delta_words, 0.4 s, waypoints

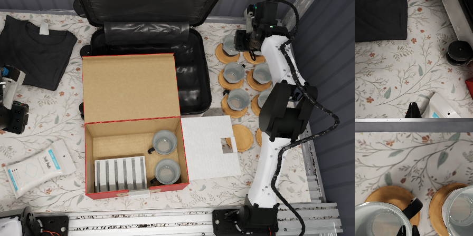R 332 811 613, -1 85 52, 100 0 2, 8. L -311 704 278, 13 83 55, 98 -1 -22, 0. Camera 886, 11 93 36, 99 -12 0

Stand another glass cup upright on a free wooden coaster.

R up 10 away 6 tipaway 2 ccw 1 close 8 L right 0 tipaway 0
